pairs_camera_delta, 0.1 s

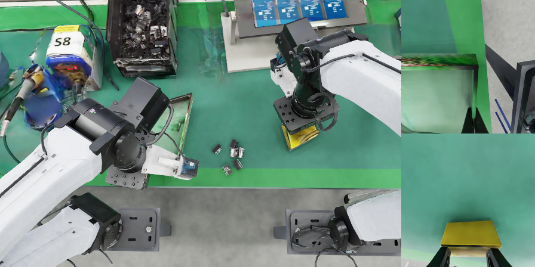R 200 -21 703, 10 35 93, 92 -38 5, 42. L -114 65 670, 5 28 96, -19 94 -27, 3. Camera 712, -6 -28 -96

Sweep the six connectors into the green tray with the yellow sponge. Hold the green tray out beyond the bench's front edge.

R: position x=-7 y=-6 z=-10 rotation rx=+1.6 ry=+0.7 rz=+4.7 grip=-5 | L: position x=+26 y=+18 z=-22 rotation rx=+0.4 ry=+0.1 rz=+0.9 grip=-3
